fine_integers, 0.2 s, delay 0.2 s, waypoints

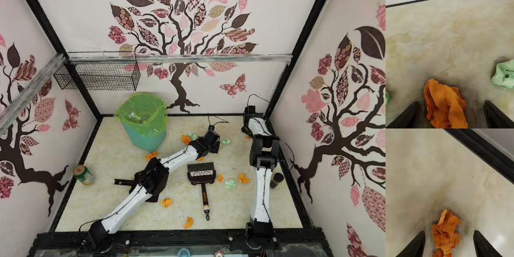R 559 -437 22, 29 -38 -88, -78 -63 2, 62. L 502 -166 19, 69 -26 -67, -35 -94 1, 81. Camera -127 -53 901, 65 -1 -76, -2 -100 0
55943,-43675,2164,25686,-12169,6409,6160,50223,-16574,1949,27003,-4852,11892,8086

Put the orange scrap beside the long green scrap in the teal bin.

56467,-43522,1524,25812,-12074,6552,5040,50171,-16119,1328,27252,-4983,11621,6422
